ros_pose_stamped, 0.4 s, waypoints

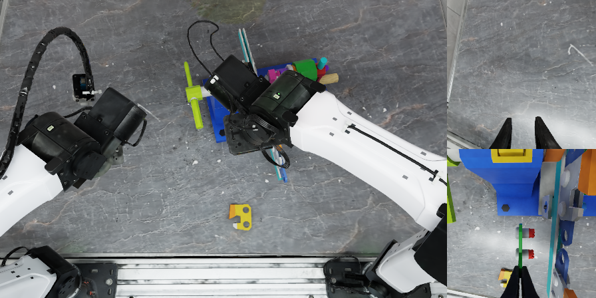R 257 -51 135, 22 8 -97, 21 -98 -3, 4. L 241 241 153, 42 33 -84, 19 -94 -27, 26. Camera 3 6 815, 32 -1 -95, -1 -100 1
right_pose: {position: {x: 0.2575, y: -0.0511, z: 0.1352}, orientation: {x: -0.988, y: -0.102, z: -0.114, w: 0.026}}
right_gripper: {position: 0.0035}
left_pose: {position: {x: 0.2411, y: 0.2414, z: 0.1532}, orientation: {x: -0.958, y: -0.062, z: -0.232, w: 0.158}}
left_gripper: {position: 0.0258}

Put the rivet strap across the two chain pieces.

right_pose: {position: {x: 0.2626, y: -0.0719, z: 0.1463}, orientation: {x: -0.986, y: -0.110, z: -0.126, w: 0.009}}
right_gripper: {position: 0.0000}
left_pose: {position: {x: 0.2411, y: 0.2415, z: 0.1531}, orientation: {x: -0.958, y: -0.061, z: -0.231, w: 0.159}}
left_gripper: {position: 0.0256}
